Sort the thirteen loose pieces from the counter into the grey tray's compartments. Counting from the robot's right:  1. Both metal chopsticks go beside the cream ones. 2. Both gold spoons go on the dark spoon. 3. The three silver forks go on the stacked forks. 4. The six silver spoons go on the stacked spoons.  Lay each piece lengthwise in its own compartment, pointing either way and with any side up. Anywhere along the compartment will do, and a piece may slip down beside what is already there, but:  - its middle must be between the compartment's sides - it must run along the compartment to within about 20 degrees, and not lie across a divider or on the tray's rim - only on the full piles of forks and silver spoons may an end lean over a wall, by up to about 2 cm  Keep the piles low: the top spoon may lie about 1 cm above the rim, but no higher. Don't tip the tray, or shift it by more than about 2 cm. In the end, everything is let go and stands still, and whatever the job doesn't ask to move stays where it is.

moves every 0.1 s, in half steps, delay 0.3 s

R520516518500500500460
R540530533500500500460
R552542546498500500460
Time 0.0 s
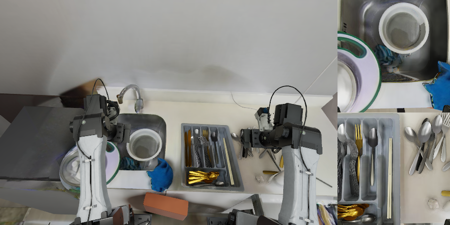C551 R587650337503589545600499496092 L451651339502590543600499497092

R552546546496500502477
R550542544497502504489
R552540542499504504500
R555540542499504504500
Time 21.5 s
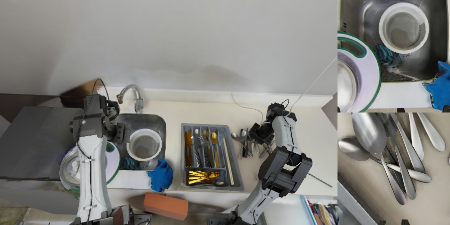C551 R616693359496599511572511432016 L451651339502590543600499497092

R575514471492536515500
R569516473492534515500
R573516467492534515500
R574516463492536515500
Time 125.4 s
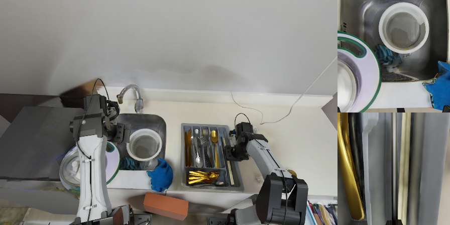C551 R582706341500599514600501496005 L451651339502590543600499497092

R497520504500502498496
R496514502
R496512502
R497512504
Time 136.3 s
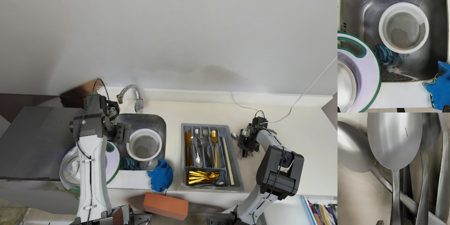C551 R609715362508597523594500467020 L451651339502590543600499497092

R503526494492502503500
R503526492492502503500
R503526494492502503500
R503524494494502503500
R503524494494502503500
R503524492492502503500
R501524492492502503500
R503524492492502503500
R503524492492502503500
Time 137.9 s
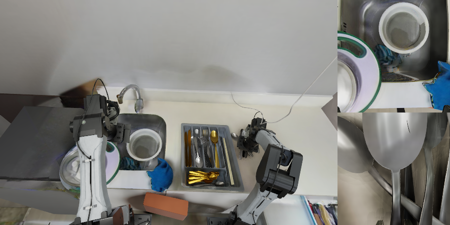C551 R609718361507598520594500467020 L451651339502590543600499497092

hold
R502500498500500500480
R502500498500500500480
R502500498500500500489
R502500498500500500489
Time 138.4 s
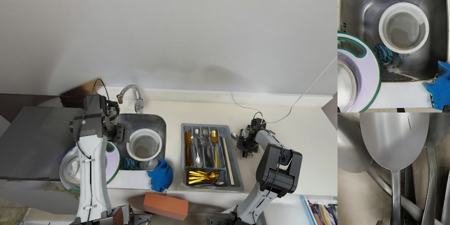C551 R609719361507598520594500467012 L451651339502590543600499497092

R502500498500500500489
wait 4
R503478510506500497490
R508454519513500494490
R509438521517500494490
R509420523521500491490
R508404517513500494490
R503398510502498500490
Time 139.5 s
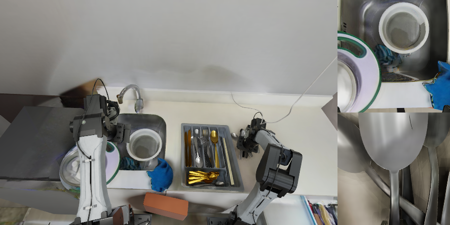C551 R609718361507597521594500467012 L451651339502590543600499497092

R498370520504492498490
R496344531511486495490
R460354537513482494490
R423370542515478494490
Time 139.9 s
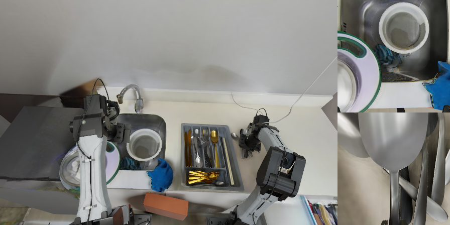C551 R608707359505599516594500467012 L451651339502590543600499497092

R400408540514478496490
R401438532512484497490
R412454523510490499490
R440456517512494499490
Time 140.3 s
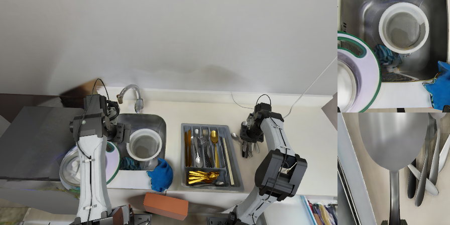C551 R598692362504599516597499477012 L451651339502590543600499497092

R441462511510496499490
R434466504508494499490
R417472500506492499490
R433472498506494499490
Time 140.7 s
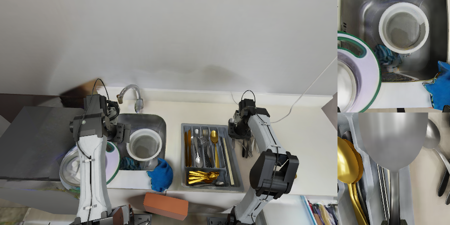C551 R587692364503599515599500483012 L451651339502590543600499497092

R435472492506494499490
R430472488506494499490
R413472484504492500490
R436476488504494500490
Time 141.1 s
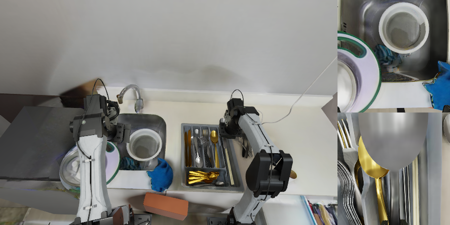C551 R574691363502599514599500488012 L451651339502590543600499497092

R440478485504496500490
R436478484506494499490
R418480476504492501490
R439480479504494501490
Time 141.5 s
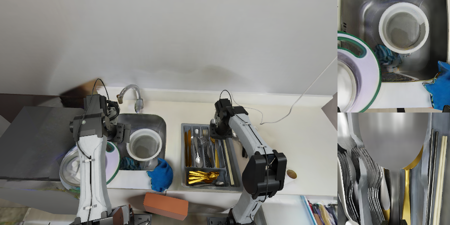C551 R563691362501599512600500494012 L451651339502590543600499497092

R456500487504496501490
R465518494502498500490
R458534499502494500490
R454542502500494500490
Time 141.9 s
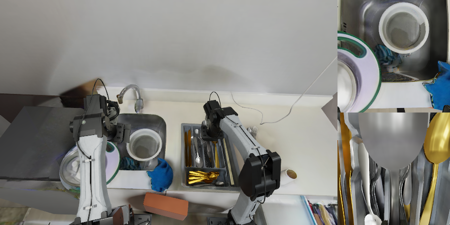C551 R552692358501599511600500499012 L451651339502590543600499497092

R468536500
R482542504
R489540511
R491540511
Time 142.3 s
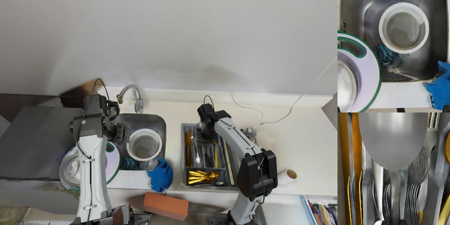C551 R546698358500599511600500502012 L451651339502590543600499497092

R495536509
R495530507
R495520507
R497518506
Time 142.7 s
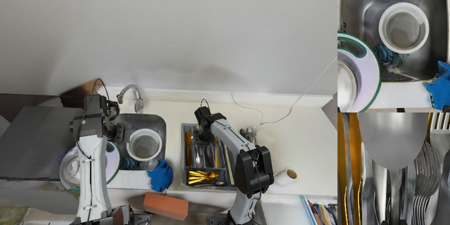C551 R546704360500599511600500501012 L451651339502590543600499497092

R495518507
R497520506
R497520506
R497516506
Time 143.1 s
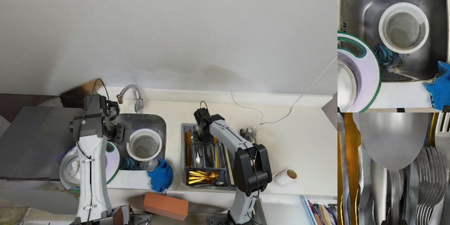C551 R546707361500599511600500501012 L451651339502590543600499497092

R497514506
R499510504
R498506502
R498504502
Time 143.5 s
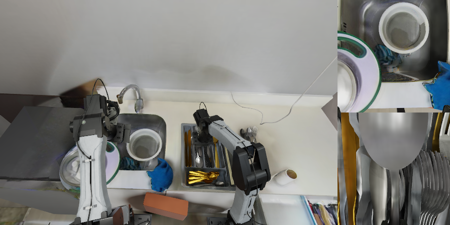C551 R545709361500599511600500501012 L451651339502590543600499497092

R499504504
R499504504
R497504504
R497504504
R499504504
R499504504
R499504504
R497504504
R496504502
R498504502
R498504502
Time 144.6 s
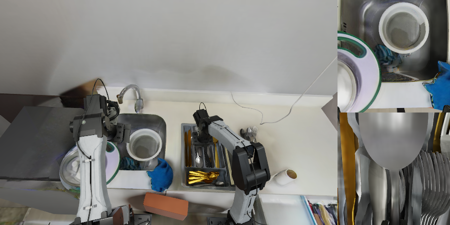C551 R545710361500599511600500501012 L451651339502590543600499497092

hold
hold
hold
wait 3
R500502500500500498514
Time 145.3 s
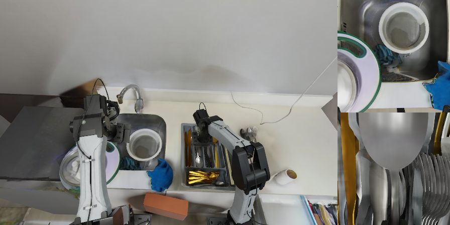C551 R545710362500599511600500501012 L451651339502590543600499497092

R500502498500498498507
hold
hold
hold
hold
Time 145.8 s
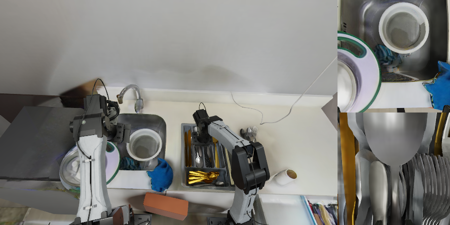C551 R545710361500599511600499502019 L451651339502590543600499497092

hold
R495474509506500503500
R494452515515500504500
R492436517519500506500
R492418519523500507500
R500402516515500506500
R505396511504500501500
R533408524508504503500
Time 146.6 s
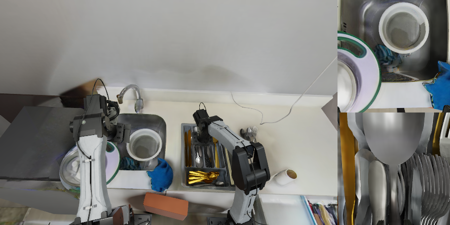C551 R545708362500599513600500502019 L451651339502590543600499497092

R557426537515508504500
R582444530512510503500
R557448525512504503500
R557456517512502503500
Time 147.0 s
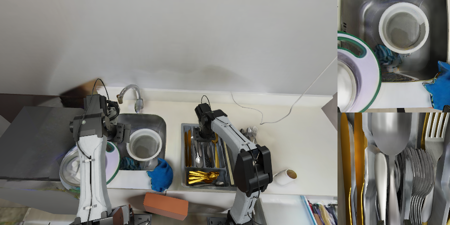C551 R549699363501599512600499500019 L451651339502590543600499497092

R564462512512502503500
R580468508510506503500
R563470504510504503500
R561474501510502503500
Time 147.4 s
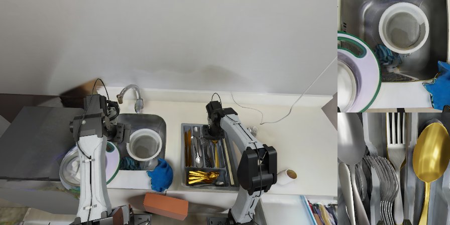C551 R560698365502599512600498495019 L451651339502590543600499497092

R566474500510502503500
R580470498512504503500
R560470499512504503500
R556470495512502503500
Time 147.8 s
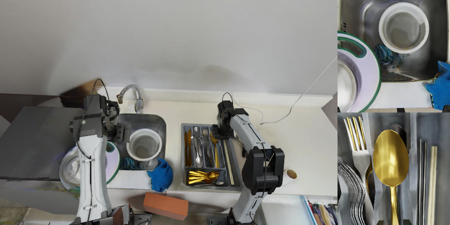C551 R573698365504599513599497490019 L451651339502590543600499497092

R562470492510502503500
R575470489510504503500
R558472493510502503500
R553472489512500503500
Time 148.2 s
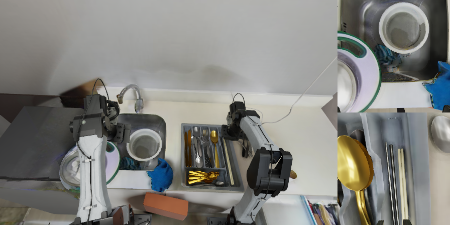C551 R585698364505599514599497486019 L451651339502590543600499497092

R559472487515502504500
R572470481515504504500
R555470485512502503500
R548480484512500503500
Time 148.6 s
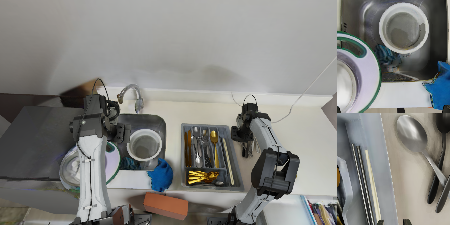C551 R596698362506599515598497481019 L451651339502590543600499497092

R552490482512500503500
R564496476512504503500
R546488482510502503500
R521500491510498503500
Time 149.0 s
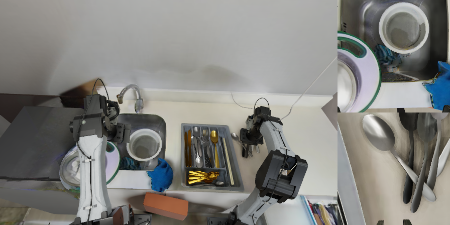C551 R606698360507598517597497478019 L451651339502590543600499497092

R506512499510496503500
R502520498507498505500
R500506498507498505500
R502506502507500505500
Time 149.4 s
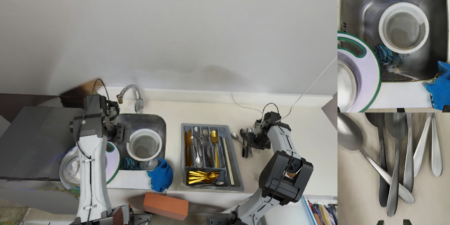C551 R614703356508598518597497475019 L451651339502590543600499497092

R502510500505500505500
R502512500503500506500
R502512500
R502516500
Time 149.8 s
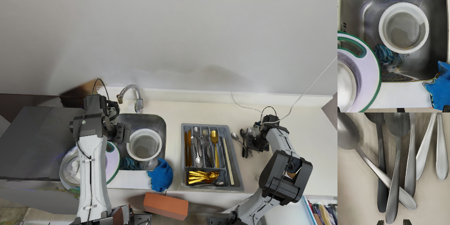C551 R615706356508598519597497475019 L451651339502590543600499497092

R502518500503500506500
R502516500503500506500
R502512500503498506500
R500508500503498506500
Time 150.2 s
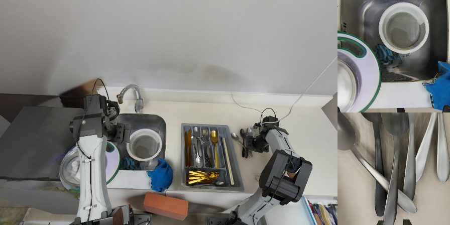C551 R615708356508598519597497474019 L451651339502590543600499497092

R500506500503498506500
R498502502503500506500
R498502502503500506500
R498500502505500505500
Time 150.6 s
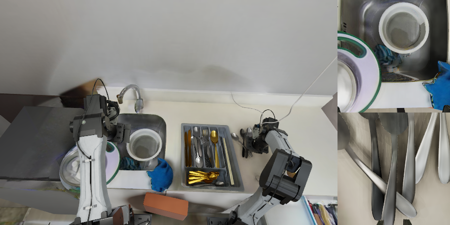C551 R616710355508598519597497474019 L451651339502590543600499497092

R498500502505500505500
R498498502503500506500
R500496502503500506500
R500496504505500505500
